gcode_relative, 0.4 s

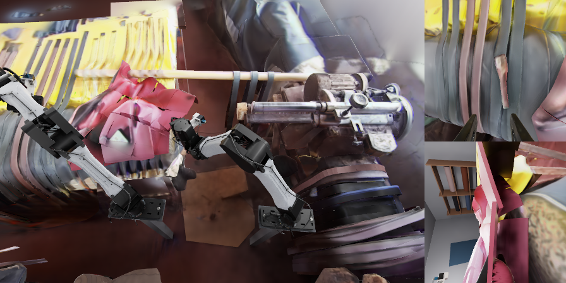R 381 194 71, 80 53 -27, -21 -17 -96, 8. L 319 738 173, 29 41 -87, 22 -91 -36, 38. Camera -194 -11 890, 50 3 -86, 7 -100 1

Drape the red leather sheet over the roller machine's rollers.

T1 G91 G1 X-9.7 Y-18.5 Z65.6 A-8.8 B0.5 C2.0 S0.0
T2 G91 G1 X0.0 Y0.0 Z0.0 A0.0 B0.0 C0.0 S39.3
